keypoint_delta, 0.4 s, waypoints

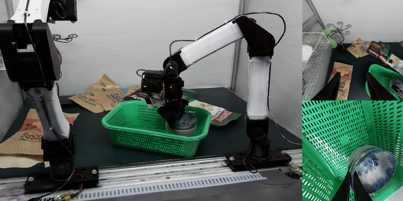R 80 424 863, 6 96 29, 61 -26 74, 6. L -289 66 914, -10 52 85, 99 0 12, 56. Camera 507, 0 36 93, 100 0 0

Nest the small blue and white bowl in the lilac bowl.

R501496499504497513497498504 L500500500500499500500500500
